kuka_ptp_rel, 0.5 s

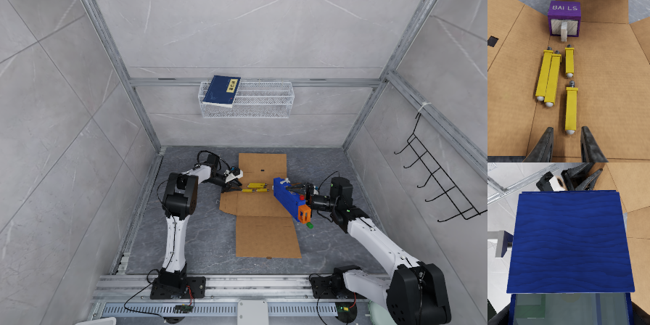R joints 9 66 37 0 -63 88, 266 -116 215, 28 94 -22, -45 -7 -89, 84. L joints -12 133 93 -37 58 71, 431 77 38, -3 -86 -51, -100 1 5, 26. Camera -114 64 889, 64 -1 -77, 0 -100 1

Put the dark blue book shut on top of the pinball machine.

R: GRIP(70.4)
L: PTP_REL {A1 6.79, A2 -7.90, A3 -7.67, A4 -3.05, A5 -0.51, A6 3.16}
L: GRIP(22.4)
